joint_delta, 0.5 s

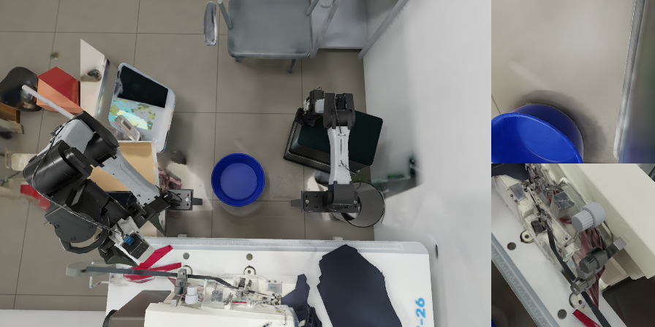R joints 36 46 96 -87 -2 -20, 112 -222 1111, 62 49 -61, 74 -62 25, 82. L joints 179 179 105 -13 -18 16, -426 263 396, -6 -31 -95, 27 91 -32, 0. Camera 18 -6 1705, -16 0 -99, -2 100 0

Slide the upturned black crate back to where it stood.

R440515525485479469501 L500500505495500500500
